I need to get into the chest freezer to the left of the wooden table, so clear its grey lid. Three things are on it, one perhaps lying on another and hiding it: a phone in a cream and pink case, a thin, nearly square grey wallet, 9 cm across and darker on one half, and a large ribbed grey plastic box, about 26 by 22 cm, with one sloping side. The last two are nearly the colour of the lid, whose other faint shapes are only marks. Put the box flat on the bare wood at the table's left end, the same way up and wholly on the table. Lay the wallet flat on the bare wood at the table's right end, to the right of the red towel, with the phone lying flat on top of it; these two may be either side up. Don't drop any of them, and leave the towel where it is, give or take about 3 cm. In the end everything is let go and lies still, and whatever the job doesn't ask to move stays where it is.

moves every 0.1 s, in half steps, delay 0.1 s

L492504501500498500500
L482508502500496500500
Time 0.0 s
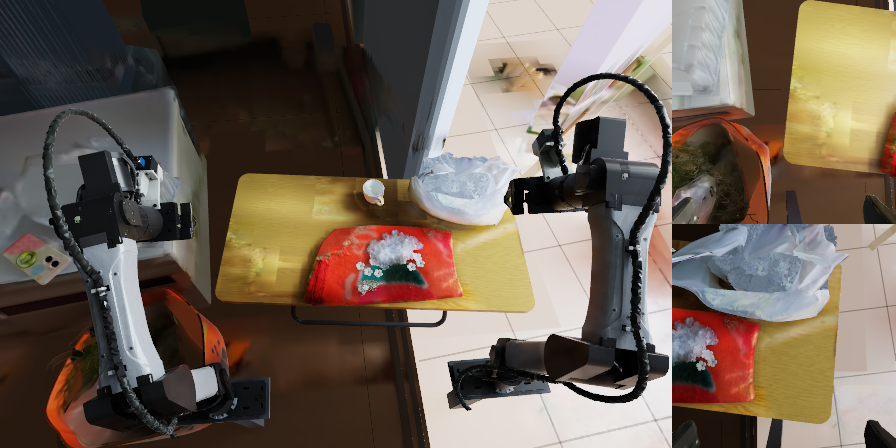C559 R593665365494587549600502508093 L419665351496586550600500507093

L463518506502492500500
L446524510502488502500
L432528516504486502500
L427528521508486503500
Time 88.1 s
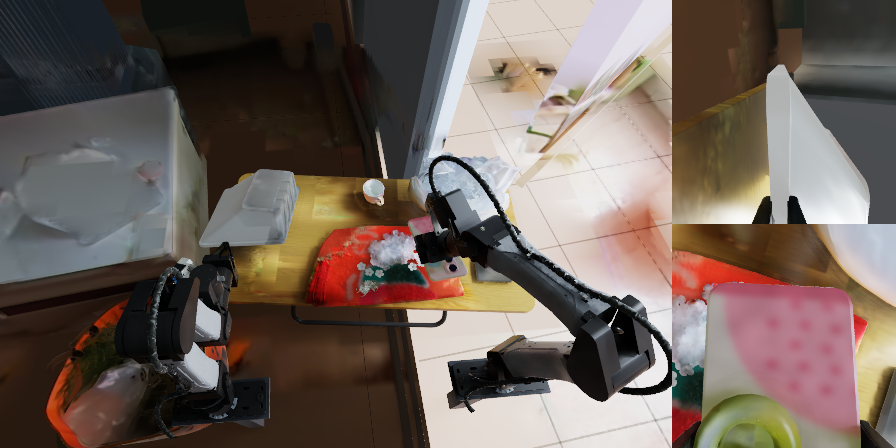C559 R558713364489590543597500525083 L430723372493527596501404528010

R549484510511506505490 L523440523527490495490
R553488511511508505490 L525442525525490495491
R567496508511510505490 L535446528523488495491
R551488512514508504490 L525448527523490493491
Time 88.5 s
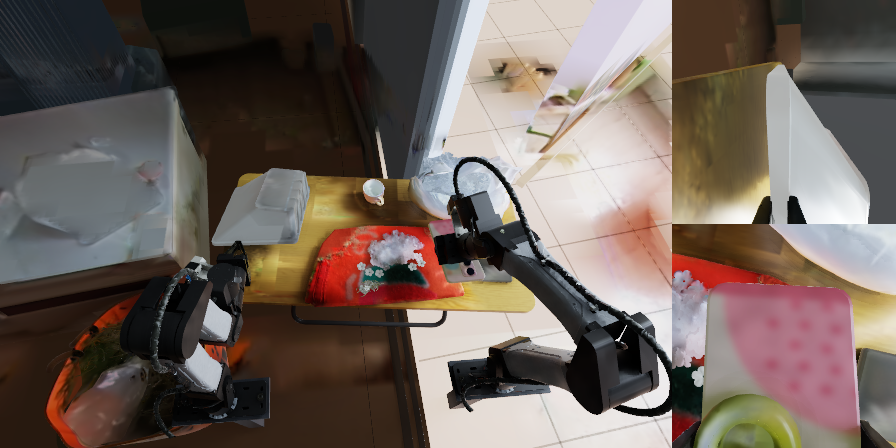C559 R570716364493590542599500517083 L437723373493527596504404527010

R546488516516506504490 L515460524519490490491
R550492520518506504490 L509472521517490490491
R566498520518510504490 L513480522513490490491
R550492520518508504490 L510480519513490492491
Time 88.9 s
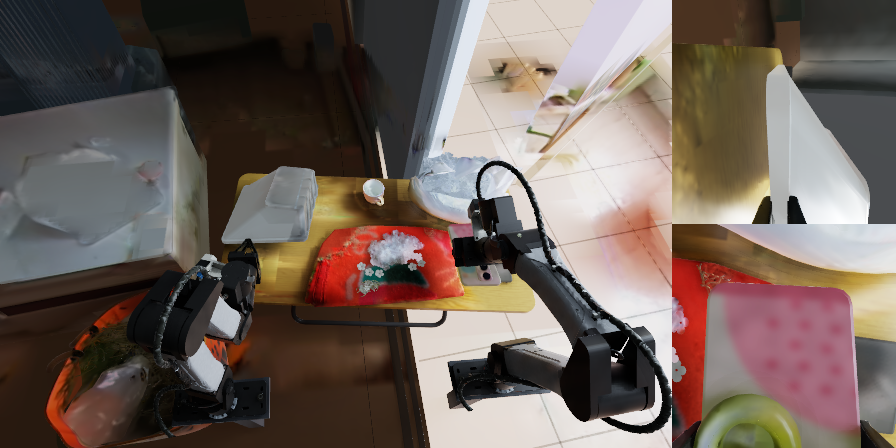C559 R581719363497591542600500508083 L443723374492526596503404527010

R546492522518506502490 L502492514509492493491
R547496524520504502490 L495506509505494493491
R560504523518508502490 L493518507501494494491
R553518525518506500490 L493526505497496496491
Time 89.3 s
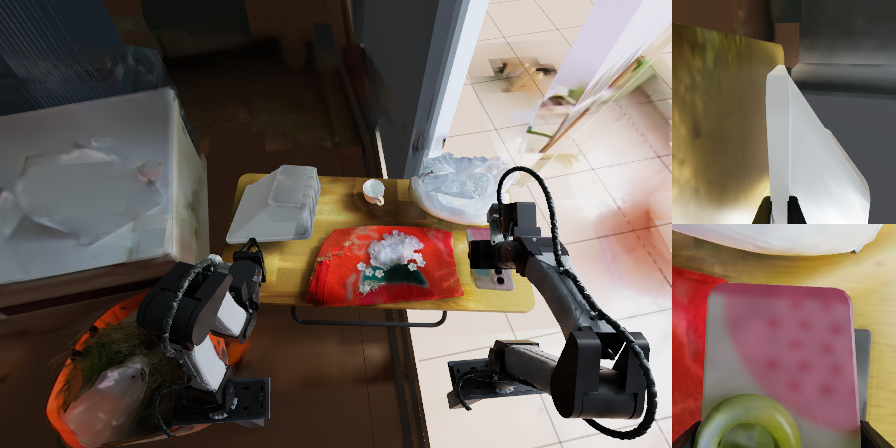C559 R591724362500591542600500499083 L445725375492526596500403526010

R533524528518500500490 L492530503494496497491
R516528530518496502490 L492534501492496499491
R508512531518496502490 L492534497490496499491
R504502537520496500490 L492536497488496499491
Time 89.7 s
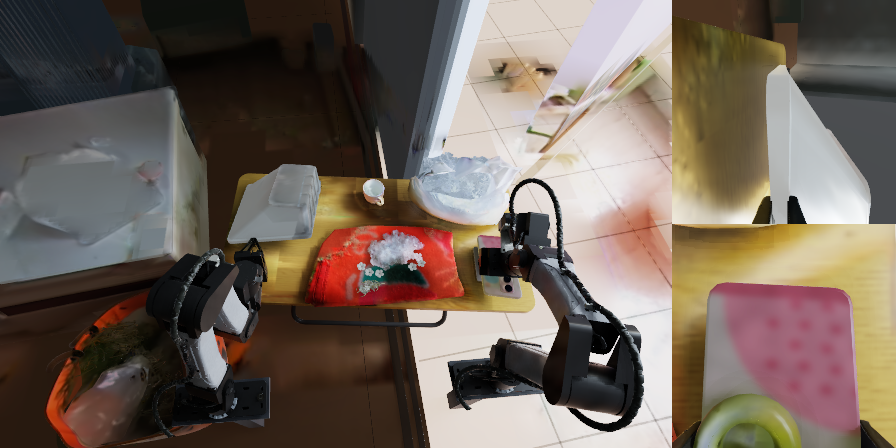C559 R598732361502591541600500494083 L445726376491525596499403525010

R499498538520494498490 L491540495486496498491
R498502532518496500490 L491544493486496498491
R497502528514496500490 L491546491484496498491
R497498528514496500490 L491548489484498498490
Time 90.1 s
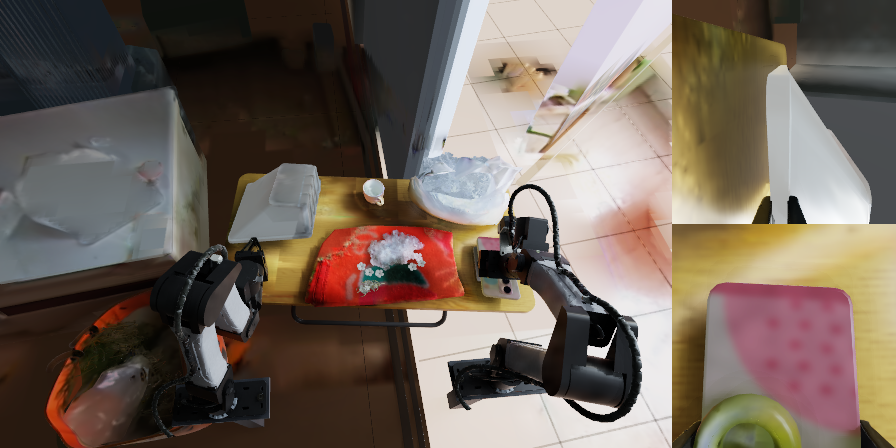C559 R598735361502590543600500494083 L445727377491524597499403524010

R498490530516496500490 L491546489482498498490
R499492528516496500490 L491550489482498498490
R497494526514496500490 L492552487480498498490
R497498526514496502490 L492556487480498498490
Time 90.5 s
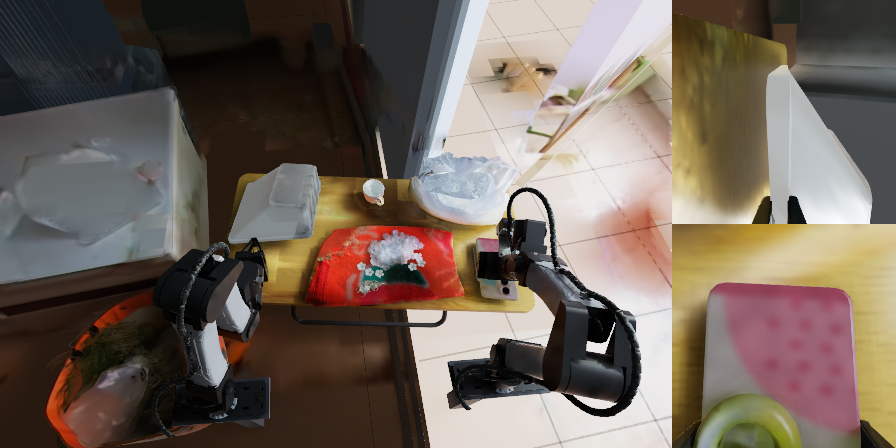C559 R598737362502590544600500494083 L445728377491524597499403524010

R497496524512496501490 L492554487480496498490
R496494520510496501490 L492552487480496498490
R496492516508496501490 L490548487480496498490
R496492514508498501490 L490548487480498498490
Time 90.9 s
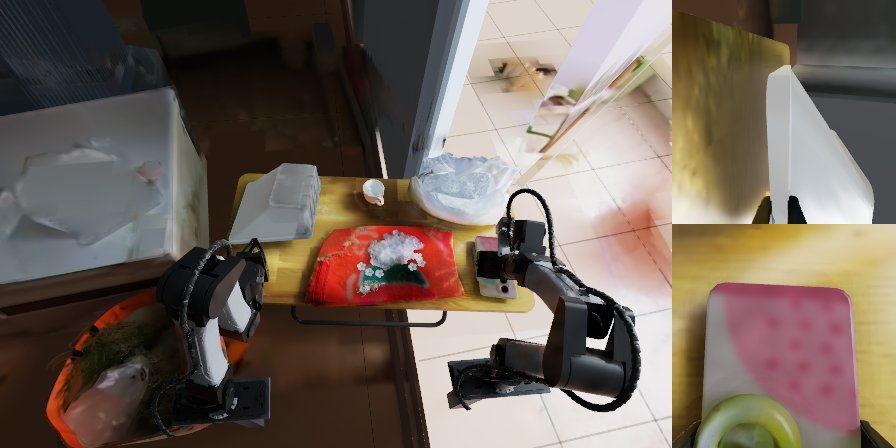C559 R598738363502589546600500495083 L445729377491525597498403524010

R496492514508498501490 L492546487480498498490
R496490514508498501490 L492546487480498498490
R497490512508498501490 L494546487482498498490
R497492510506498501490 L494540487484498498490
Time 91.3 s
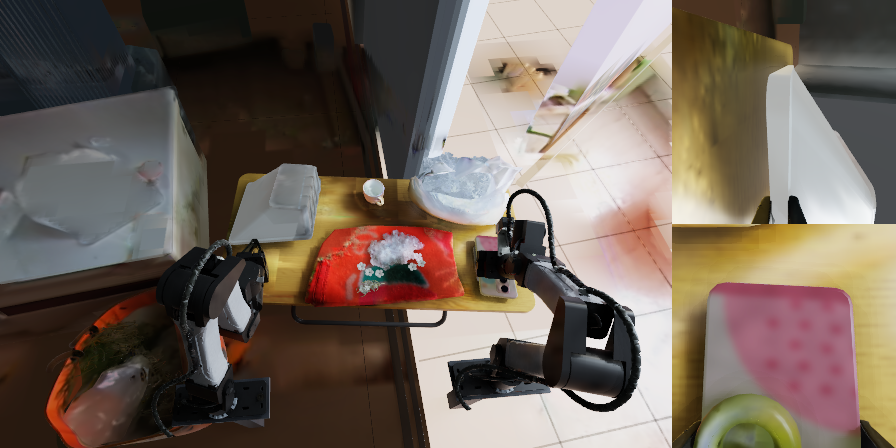C559 R598738364502588547600500495083 L445730377491526596498403526011

R497492508 L493532489486498498490
R499492508 L495516493492498499490
R501492506 L497506496
R502494504
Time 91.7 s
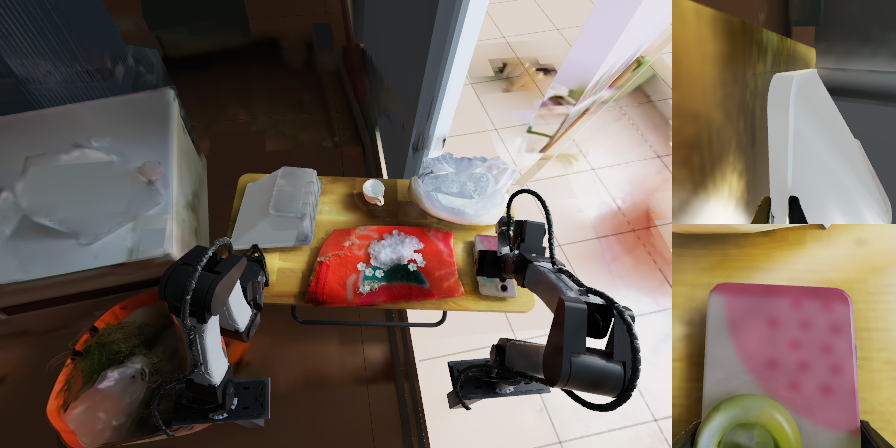C559 R598738364501588548600501495083 L444735376490533594497406533011

R500494504 L498494500
R500494504 L500490500
R502494504 L500486502
R504494502 L502486504506502501490
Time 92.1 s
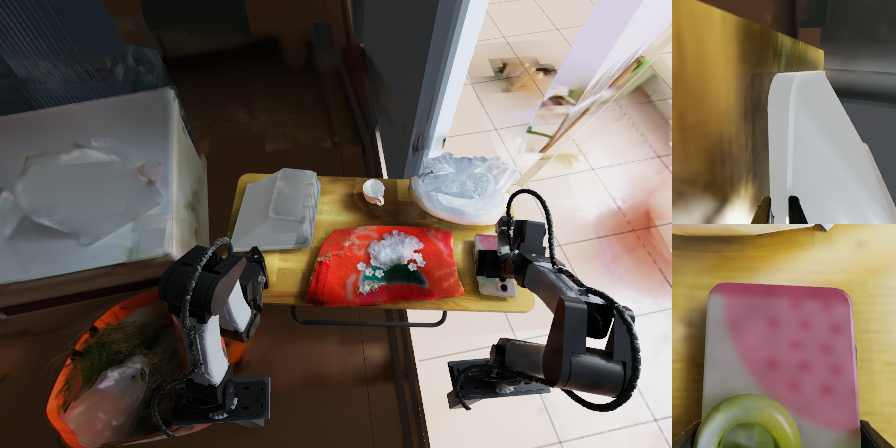C559 R598738365501588548600501496083 L444736375490535593497406535011

R502496502 L502484504506502501490
R500496502 L501484506506502501490
L501486506506502501490
L503486506506500501490
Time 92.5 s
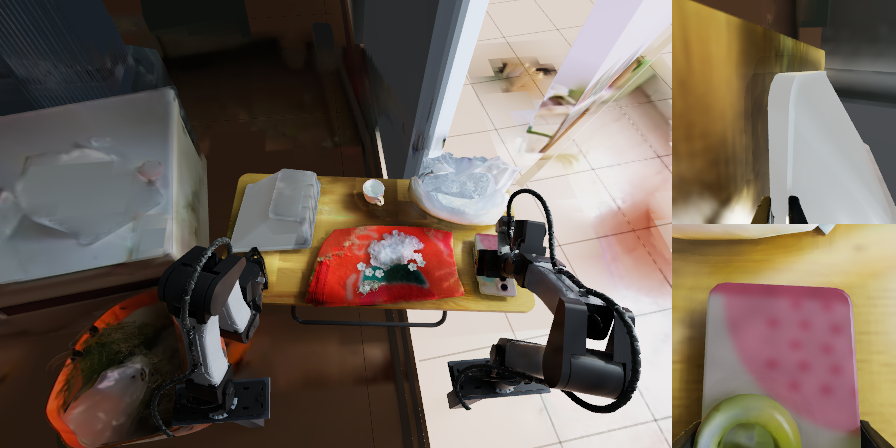C559 R598737365501587549600501496083 L444737374490536593497407536011

L503488506
L503488506
L503488506
L503488506
L503488506
R502502502 L501490506506500501514
R502506502 L501490508
R502508502 L501492510506500501507
R502510500 L501492512
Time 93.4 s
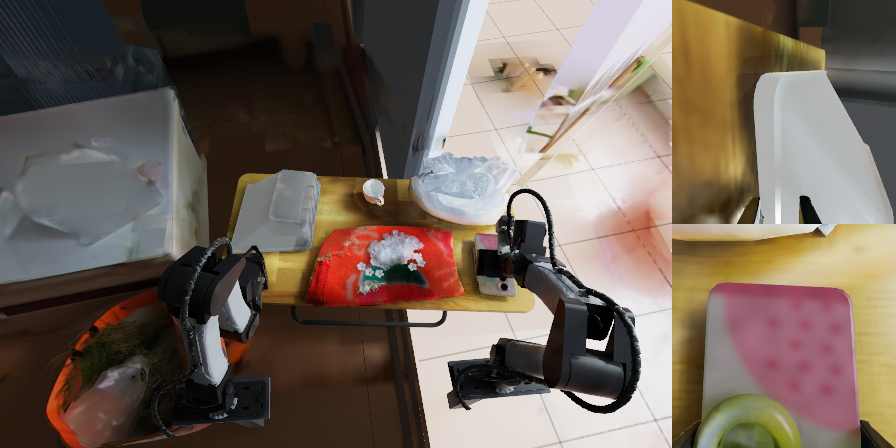C559 R598737365501587549600501496083 L444737374490536593498407536023

R500512498498500500514 L501492512506500499505
R500512496498500500511 L501492510506500497507
R499514494496500500509 L501494510504500497505
R499518488494500501500 L503494508504500497500
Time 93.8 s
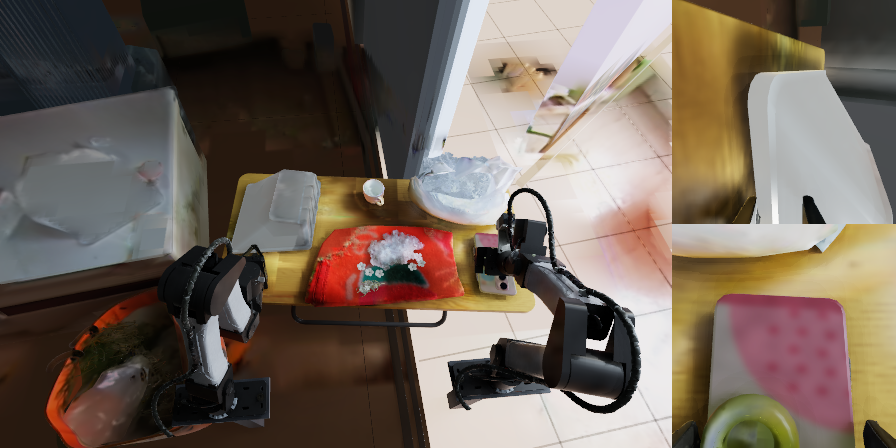C559 R598736367502586552600501496092 L444737375490536593499407536026

R498520484492500501500 L503494508504500497500
R498520484492500501500 L501494508504500497500
R496514483494500501500 L502492500
R498504486498500500500 L501492494
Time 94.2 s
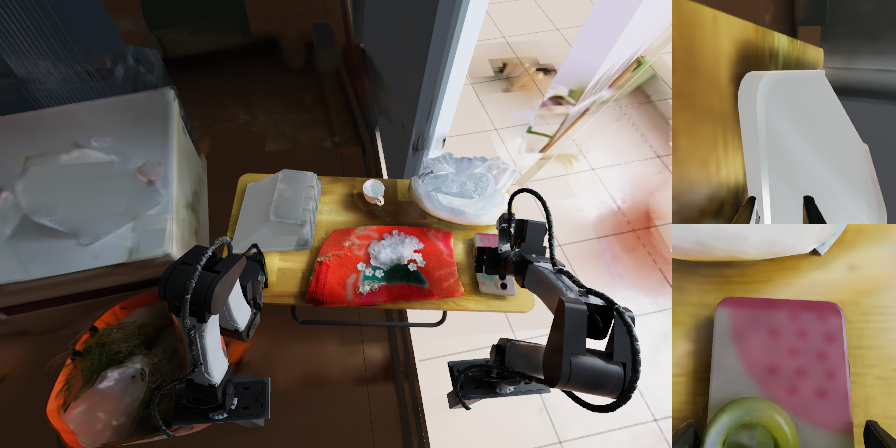C559 R598737367502586552600501496092 L444736375490535593499406535027

R499490492504500498500 L500490484
R501478494508500497500 L503486474
R500468496514500498500 L502482468498500498500
R500464496516500498500 L502476466494500497500
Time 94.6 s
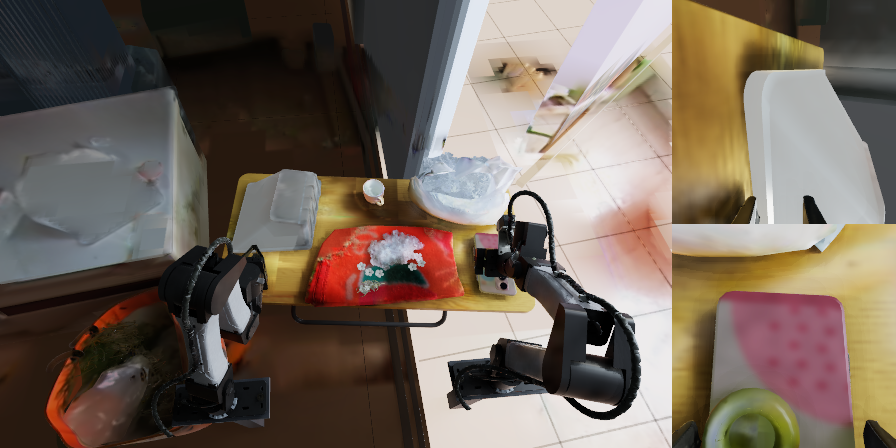C559 R598735366502584554600500496092 L444736374491536593499407536027

R499462494517500496500 L502458466486498496500
R498458496519500496500 L503452462478498495500
R498452496512500497500 L499450458470498496500
R501446494 L497466455460496499500
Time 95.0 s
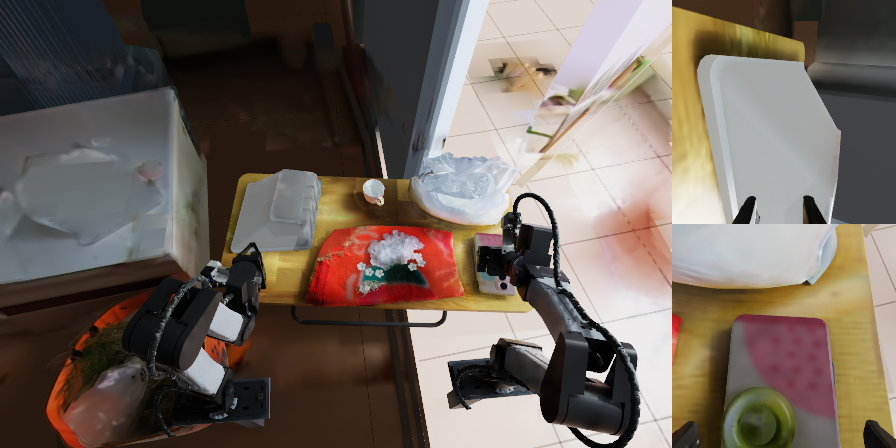C559 R598728367504577563600499496092 L445724371493535594497406534027

R499432490 L497490455454498500500
R501410492 L497506455453498502500
R501418490 L495524457459498503500
R500444482 L496526463468498502500
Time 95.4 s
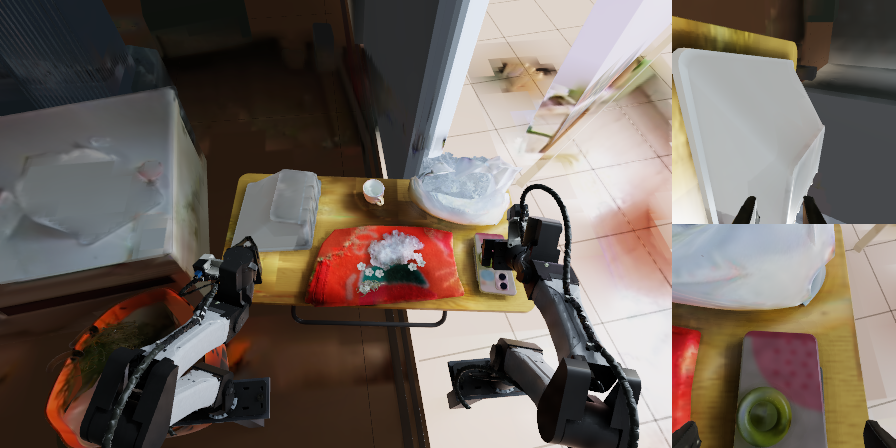C559 R598717367504575566600498496092 L445715368493545589496411545027

R499474478492500501500 L499516474480498500500
R499482478492500501500 L502500482488500499500
R500476486 L503488490
R501472492 L504482497
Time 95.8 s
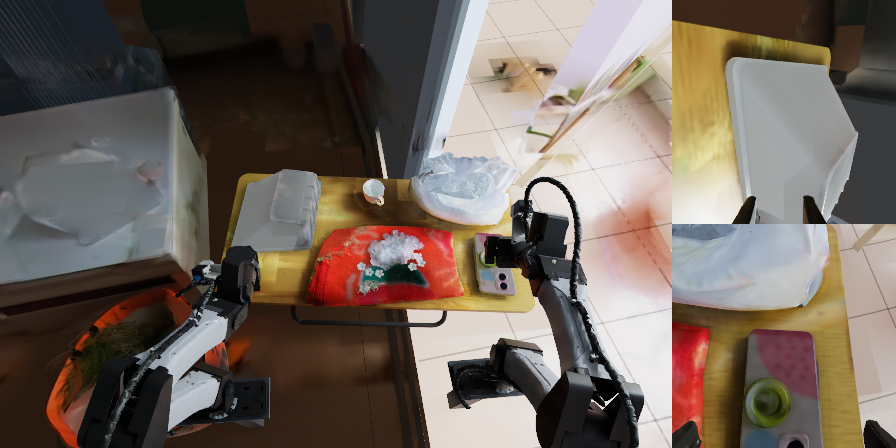C559 R598713365504577563600498496092 L444720364491556582498417556027

R503470494 L504482498
R503470494 L504482498502498496500
R503466494 L504480500505498495500
R502470496 L504480502507498495500
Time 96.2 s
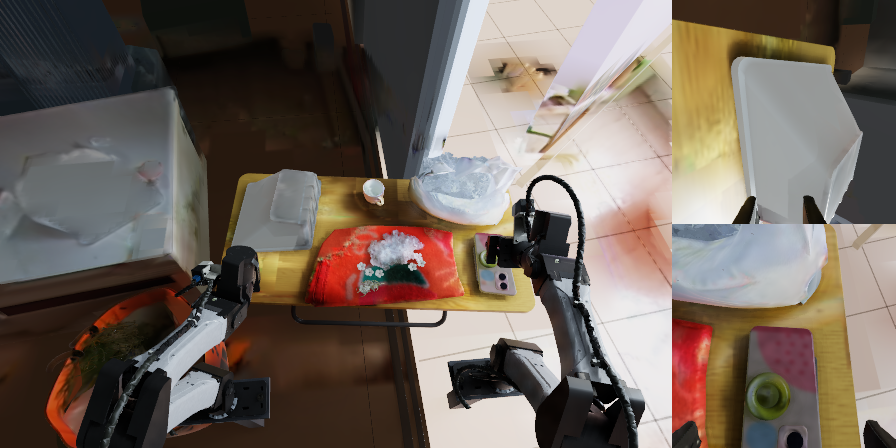C559 R598711364504578563600498496092 L444720363492558581498418558027

R502476498 L502482502506498497500
R502482498 L502490500
R502484498 L500494500
R500482500
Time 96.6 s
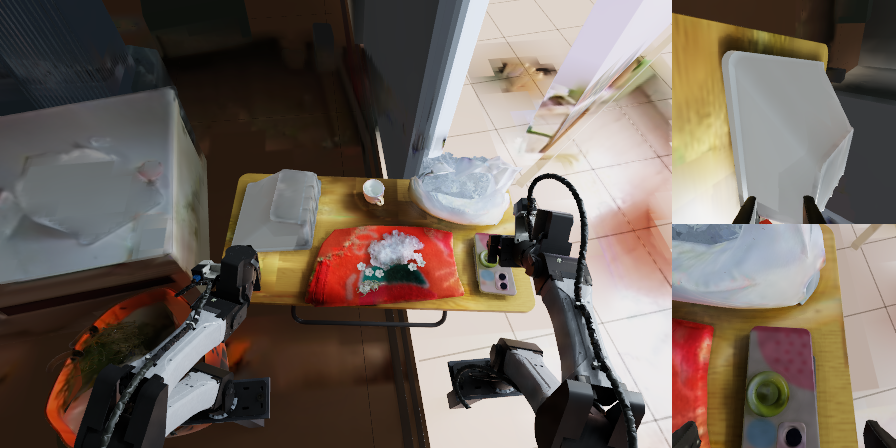C559 R598710363504578563600498496092 L445717364493556583496417556027

R500482500 L496500502
R500482502
R500488500
hold
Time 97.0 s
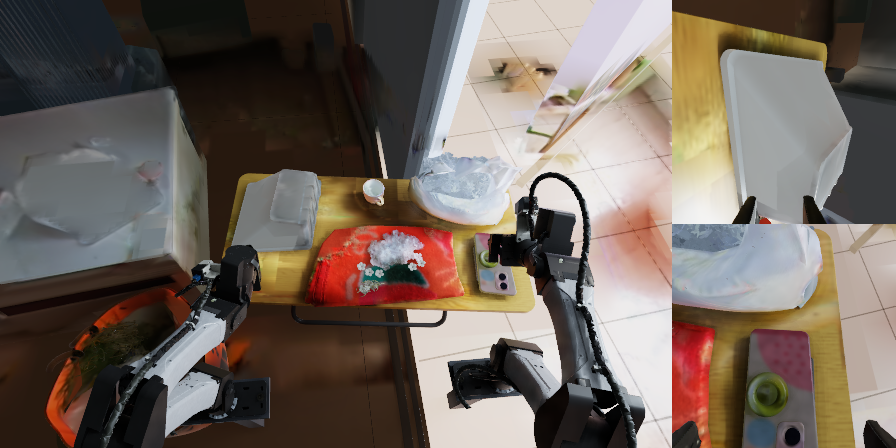C559 R598708363504577564600498496092 L445717364493556583496417556027

hold
hold
hold
hold
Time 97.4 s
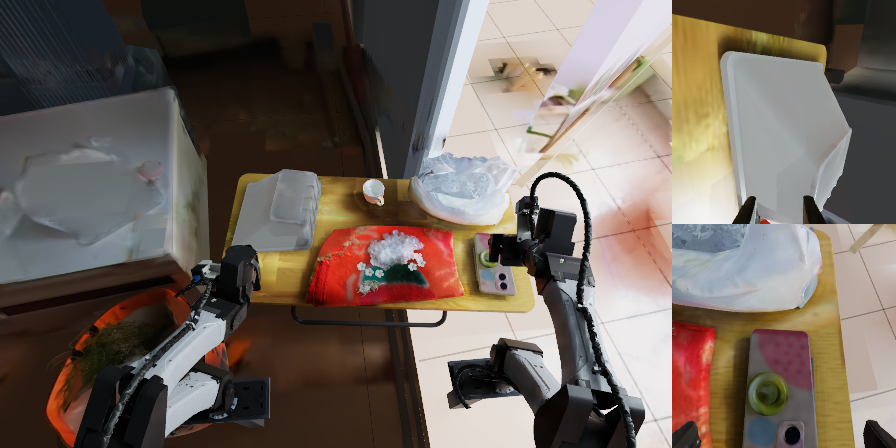C559 R598708363504577564600498496092 L445717364492556583496417555027

hold
hold
hold
hold
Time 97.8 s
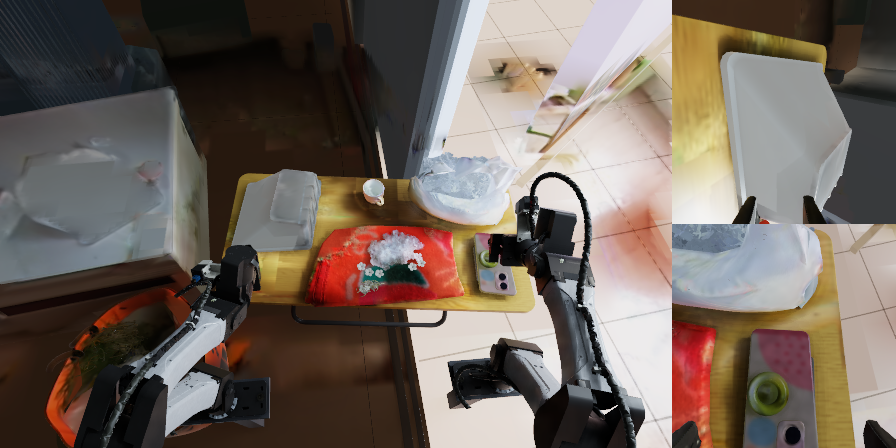C559 R598708363504577564600498496092 L445717364492556583496417555027

hold
hold
hold
hold
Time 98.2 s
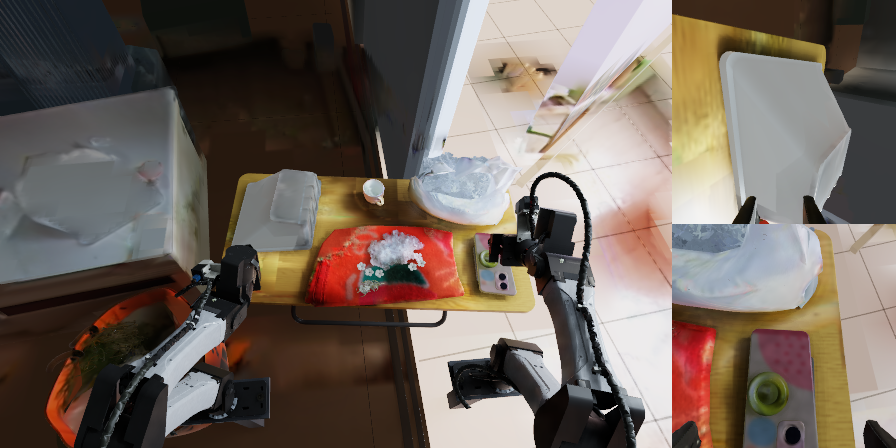C559 R598708363504577564600498496092 L445717364492555583496417555027

hold
hold
hold
hold
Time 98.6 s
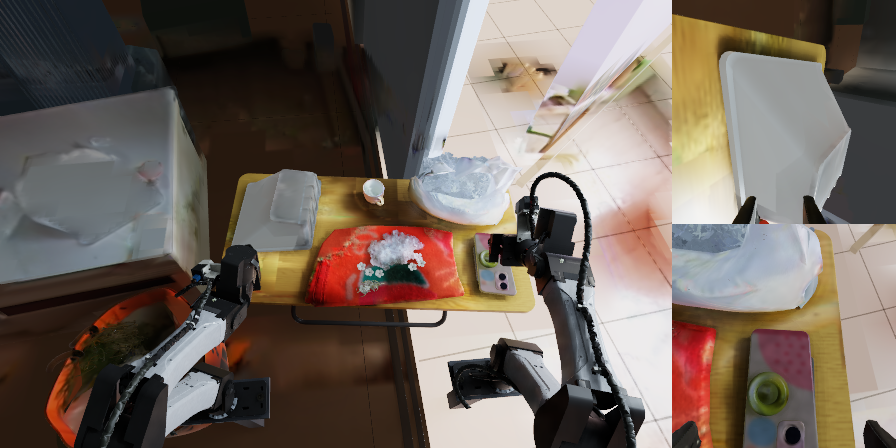C559 R598708363504577564600498496092 L445717364492555583496417555027

done
